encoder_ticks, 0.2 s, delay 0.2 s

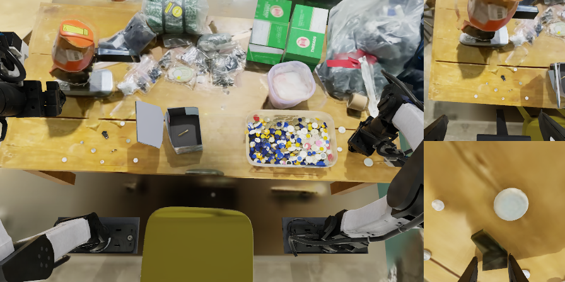R joints -22 99 57 -49 1 109, 261 -419 14, -1 0 -100, -76 65 0, 30. L joints 13 77 98 -85 5 11, 267 359 300, 46 2 -89, 3 -100 0, 92. Camera -6 6 851, 32 0 -95, 0 -100 0
1793,3173,2698,1491,2056,3284,30,2200,2919,3165,1077,2110,2170,92

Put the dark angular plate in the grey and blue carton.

1788,3146,2754,1405,2052,3253,0,2200,2919,3165,1077,2110,2170,92
